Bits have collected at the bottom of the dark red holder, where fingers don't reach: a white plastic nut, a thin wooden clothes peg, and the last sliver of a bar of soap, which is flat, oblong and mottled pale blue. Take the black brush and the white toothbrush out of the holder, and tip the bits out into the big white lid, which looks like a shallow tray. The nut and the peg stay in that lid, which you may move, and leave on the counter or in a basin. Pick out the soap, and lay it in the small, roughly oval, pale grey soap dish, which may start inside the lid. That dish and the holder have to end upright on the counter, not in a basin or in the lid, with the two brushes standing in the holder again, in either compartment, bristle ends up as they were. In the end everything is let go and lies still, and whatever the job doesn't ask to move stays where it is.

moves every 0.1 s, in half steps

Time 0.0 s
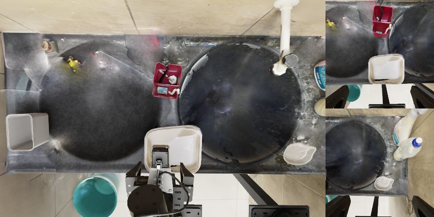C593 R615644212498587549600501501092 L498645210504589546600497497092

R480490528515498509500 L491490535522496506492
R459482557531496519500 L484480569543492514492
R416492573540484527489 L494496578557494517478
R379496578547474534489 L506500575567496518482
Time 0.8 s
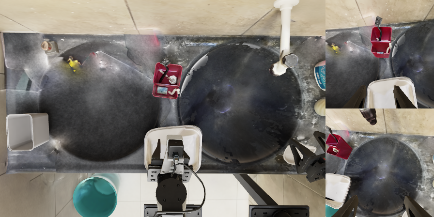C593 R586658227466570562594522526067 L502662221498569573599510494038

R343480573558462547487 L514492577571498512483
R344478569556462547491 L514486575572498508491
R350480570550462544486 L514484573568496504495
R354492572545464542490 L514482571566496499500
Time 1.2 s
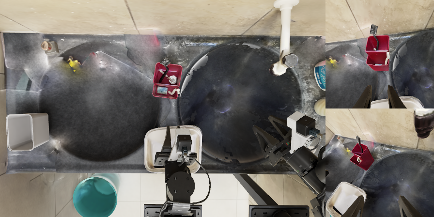C593 R566664234445553565584532545052 L506672228497555584599515494025

R361498575537466537493 L514488571562496499500
R364498571533466535500 L512504569554496499500
R371494574529468533500 L513522559542498498500
R373492576525470532500 L514530551534500499500
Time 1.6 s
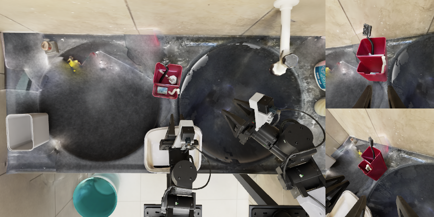C593 R544678245429542557570540559046 L509686236497543590598517495025

R377478584526472530500 L511520537526500498500
R376464590528472530500 L510510527520500498500
R382462589526474528500 L506482521520498498500
R385472585522474526500 L503470516518498498500
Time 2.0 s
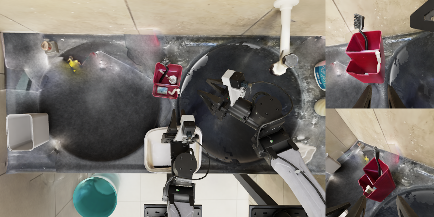C593 R527682260419532550559543568046 L510693238499540591598517494025

R400480570518478522500 L501470512516498497500
R413488557515480517500 L499476508512498497500
R439486539513486513500 L499480508512496497500
R453480530515490509500 L498482506510496499500
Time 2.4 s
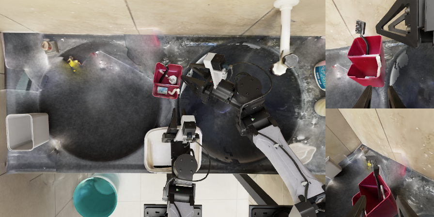C593 R516685269415526546553544573046 L510691239499538593598517494025

R468474517513492507500 L498486504508498499500
R475472510511492507500 L498492502
R480474504509492507500
R480478502509494507500
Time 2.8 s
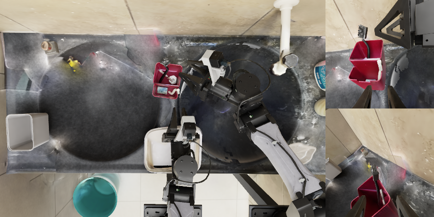C593 R515684271415525546552543574046 L510689240498534594598517496025

R482482500507494507500
R482482502507494507500
R484484501508494505500
R488486501506496504500
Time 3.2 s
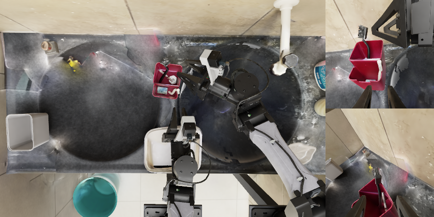C593 R513683271413522545550542576046 L510689240498534594599517496025

R494490500
R498496500
hold
hold
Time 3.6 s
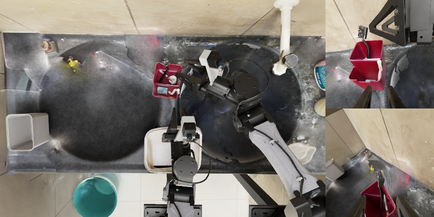C593 R512682271413520544548541577046 L510689240498534594599517496025

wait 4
R494518496493492491500
R487534489485482483500
R475528508483486483495
R470524524483492485495
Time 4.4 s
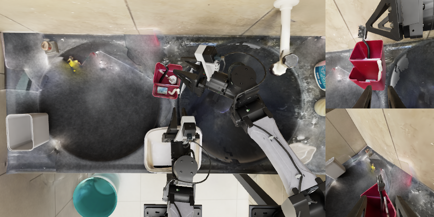C593 R510682273411523540546542578044 L510689240498534594599517496025

R462530521487496487500
R455538510491494489500
R460540501493494489500
R468532497497494492500
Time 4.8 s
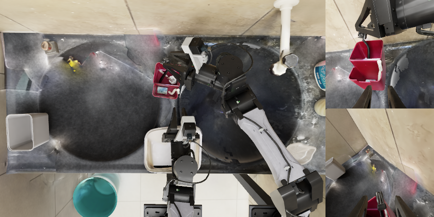C593 R502683277410525536544543579041 L510689240498534594599517496025

R486522499499498492500
R500514500500500494500
R504512500500500494500
R506512500499500494500
R506512500499500494495
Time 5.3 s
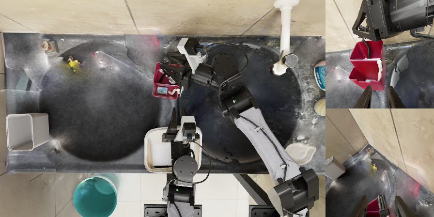C593 R500684276410525535543542580040 L510689240498534594599517496025

R506512500499500494495
R506512500499500494492
R504510500498502496492
R504508502498502498492
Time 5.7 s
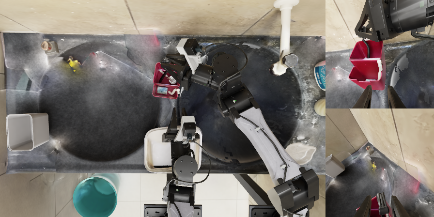C593 R500685276410527535544542580029 L510690240498534594599517496025

R504504502500502498492
R504502502500502500492
R504502504500502500492
R502502502500502500492
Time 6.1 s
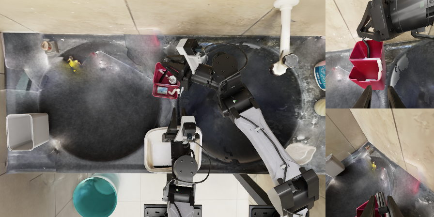C593 R500685276410528535544542580017 L510690240498534594599517496025

R502502502500502500492
R500502502500502500493
R502500502500500500495
R500500500500500500495
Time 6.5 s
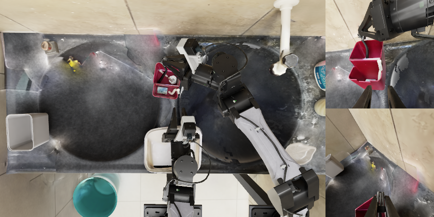C593 R500685276411528535544541579011 L510690240498534594599517496025

R500500500500500500495
R498500498500500500495
R506500500497504494506
R514502501493510487500
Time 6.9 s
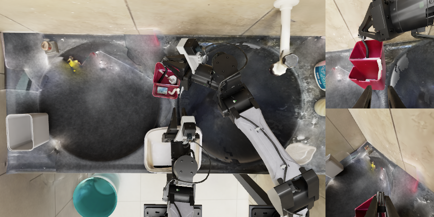C593 R501685276411528536545541579011 L510690240498534594599517496025

R516462499495514484500
R518422496498516482500
R521382490502520480500
R521340486507518483500
